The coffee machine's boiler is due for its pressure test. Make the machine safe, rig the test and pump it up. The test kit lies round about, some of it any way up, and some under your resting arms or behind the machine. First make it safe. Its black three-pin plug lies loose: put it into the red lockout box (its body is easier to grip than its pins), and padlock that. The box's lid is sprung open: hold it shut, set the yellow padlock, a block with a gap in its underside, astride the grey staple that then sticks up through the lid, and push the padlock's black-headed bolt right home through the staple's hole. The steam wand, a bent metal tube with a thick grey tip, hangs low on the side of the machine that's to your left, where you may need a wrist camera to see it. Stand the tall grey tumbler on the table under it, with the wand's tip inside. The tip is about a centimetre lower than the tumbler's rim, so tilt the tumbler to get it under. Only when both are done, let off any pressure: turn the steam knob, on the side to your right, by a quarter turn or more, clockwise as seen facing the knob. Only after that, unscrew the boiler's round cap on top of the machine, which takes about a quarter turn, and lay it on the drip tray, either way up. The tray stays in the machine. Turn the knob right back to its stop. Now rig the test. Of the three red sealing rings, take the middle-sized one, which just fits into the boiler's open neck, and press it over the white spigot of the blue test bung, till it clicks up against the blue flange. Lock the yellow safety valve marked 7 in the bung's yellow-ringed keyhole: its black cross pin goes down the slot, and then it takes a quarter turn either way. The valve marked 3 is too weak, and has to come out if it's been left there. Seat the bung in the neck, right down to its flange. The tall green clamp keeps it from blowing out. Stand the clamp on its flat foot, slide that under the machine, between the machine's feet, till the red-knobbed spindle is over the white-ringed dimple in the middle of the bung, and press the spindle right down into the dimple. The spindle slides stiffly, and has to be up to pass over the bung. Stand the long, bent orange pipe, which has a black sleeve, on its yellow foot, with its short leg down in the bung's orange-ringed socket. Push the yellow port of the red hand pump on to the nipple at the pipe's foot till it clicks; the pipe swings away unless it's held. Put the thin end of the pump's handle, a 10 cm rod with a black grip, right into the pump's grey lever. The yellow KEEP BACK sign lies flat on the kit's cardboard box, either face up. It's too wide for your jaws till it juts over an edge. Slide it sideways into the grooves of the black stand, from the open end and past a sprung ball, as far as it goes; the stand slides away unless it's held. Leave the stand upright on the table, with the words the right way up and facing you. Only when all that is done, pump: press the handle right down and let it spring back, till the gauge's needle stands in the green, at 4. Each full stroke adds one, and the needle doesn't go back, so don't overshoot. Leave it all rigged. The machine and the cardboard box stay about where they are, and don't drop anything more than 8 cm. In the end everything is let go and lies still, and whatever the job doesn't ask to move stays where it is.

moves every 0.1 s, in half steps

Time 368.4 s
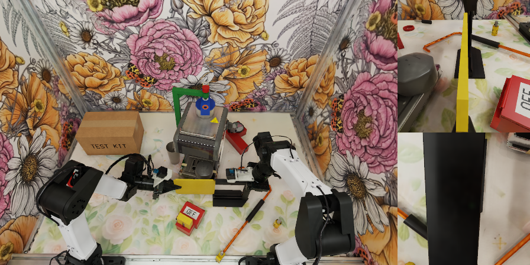C550 R547693343476597501502499600014 L483698347597524500500501400005

hold
L500500494
L501498490
L500498492
L500498492
L500498492
L501498490
L500498492
L498498493
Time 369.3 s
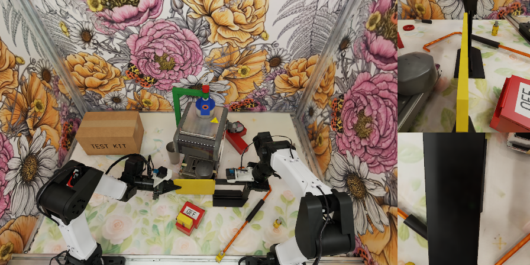C550 R547693343476597501502499600014 L482698347597524501501500400005

L500498494
L500496497
L501494499
L500492500
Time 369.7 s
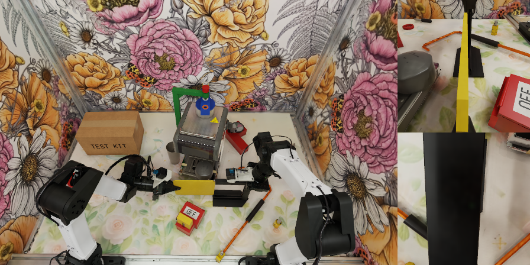C550 R547693343476597501502499600014 L482698346597524501501500400005

L501496499
L501498499
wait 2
L501502499499502501495
L503502497
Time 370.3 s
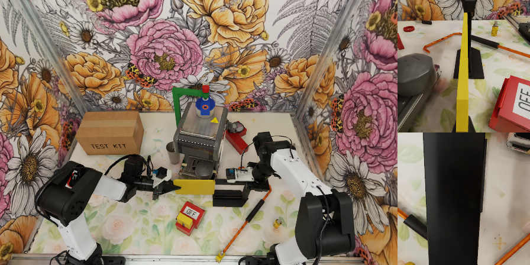C550 R547693343476597501502499600014 L482698346597524501501501400005

L503502494
L504500496500504500495
hold
hold
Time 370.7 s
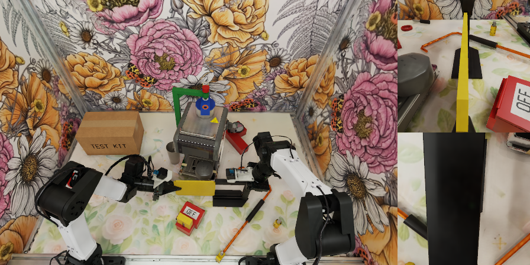C550 R547693343476597501502499600014 L483698346597524500500500400005

hold
hold
hold
hold
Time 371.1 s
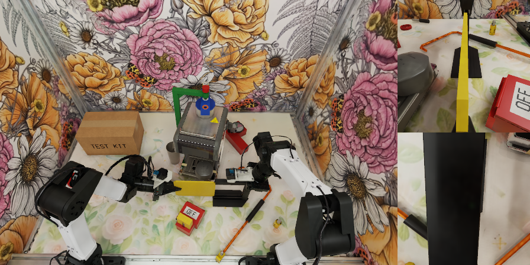C550 R547693343476597501502499600014 L483698346597525500500500400005

L501496501
L501496501
hold
hold
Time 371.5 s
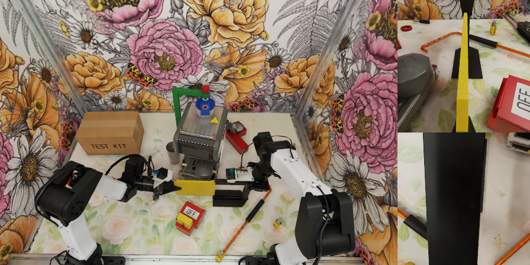C550 R547693343476597501502499600014 L483698346597524500499501400005

hold
hold
hold
hold
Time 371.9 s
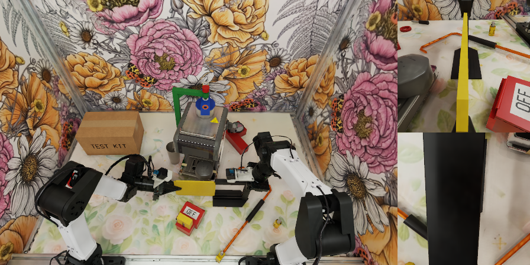C550 R547693343476597501502499600014 L483698346597524499499501400005

hold
L500500500
L501500499
hold
L503500497
L503500497
L503500497
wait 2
L503502500
